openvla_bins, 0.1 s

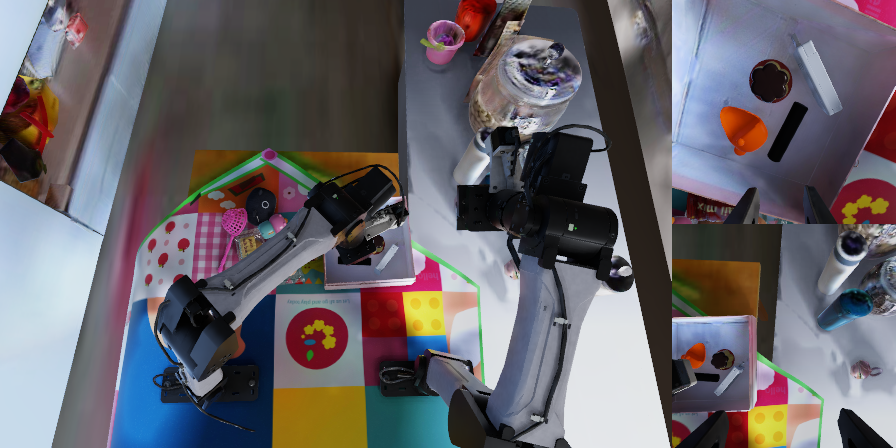R 238 -37 636, -2 -17 98, 100 -2 1, 71. L 40 42 792, 18 27 94, 41 85 -32, 29. Camera 889, 1 -33 -94

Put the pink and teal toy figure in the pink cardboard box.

128 128 128 128 128 128 198 122 126 129 129 123 114 81
